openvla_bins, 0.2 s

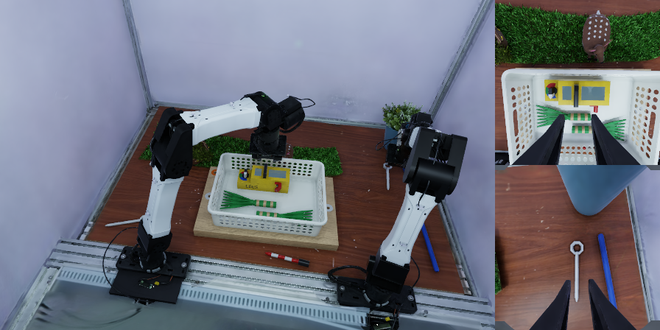R 509 -7 1156, 12 27 96, 96 20 -18, 28. L 60 -22 1025, 4 42 90, 99 8 -7, 39. Camera 882, 1 -71 -71

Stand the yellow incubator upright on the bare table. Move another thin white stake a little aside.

129 132 134 127 128 128 77 128 132 134 127 128 128 109
